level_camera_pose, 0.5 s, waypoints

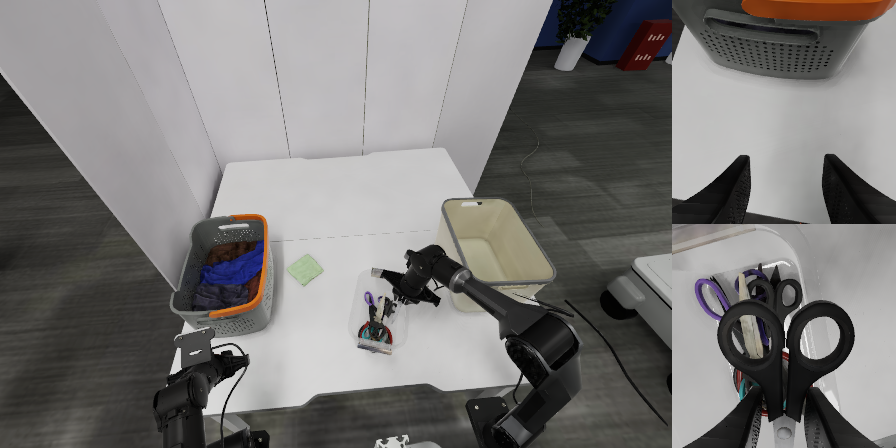R 170 769 430, -13 99 10, 86 16 -48, 23. L -293 721 248, -14 82 55, 97 0 25, 41. Camera 936, -2 73 69, 100 3 0
R543692358487599510586516452023 L427680312486582555597500525041

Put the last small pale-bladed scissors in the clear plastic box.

R529696365489599512588515455000
